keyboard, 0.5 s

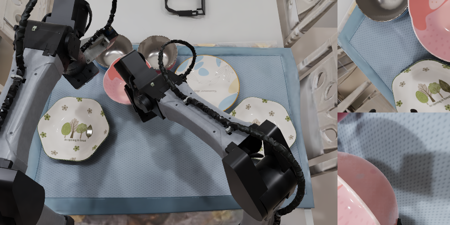R -54 756 346, -22 91 35, 46 41 -79, 3. L -195 649 375, -11 94 34, 66 32 -68, 30. Camera 850, 3 92 38, 100 -3 0

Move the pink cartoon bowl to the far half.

R> d3 f21 s3 x3 L> x1
